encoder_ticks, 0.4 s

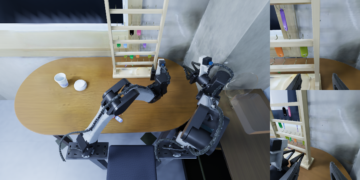R joints -34 75 36 38 -62 0, 360 -295 267, 89 46 -1, 46 -89 -2, 52. L joints -54 133 84 47 -55 0, 451 -155 164, 100 2 -2, 2 -100 -1, 52. Camera -172 5 835, 55 -3 -83, -1 -100 2
1664,2898,2463,2476,1347,2049,52,1436,3562,3007,2587,1419,2043,52

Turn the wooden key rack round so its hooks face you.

1663,2900,2461,2480,1345,2052,51,1441,3573,3017,2591,1415,2051,51
